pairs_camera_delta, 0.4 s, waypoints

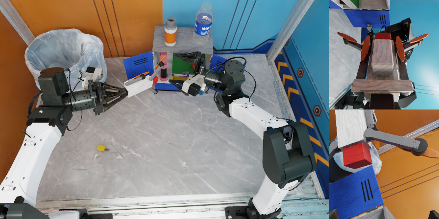R 36 -135 708, -96 -27 3, 19 -76 -62, 91. L -132 -49 646, 93 -19 30, 16 -51 -84, 22. Camera 860, 0 -47 -88

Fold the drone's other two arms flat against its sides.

R: position x=-7 y=+1 z=+21 rotation rx=+14.8 ry=+2.1 rz=+0.4 grip=+2 | L: position x=+0 y=+0 z=+0 grip=-22
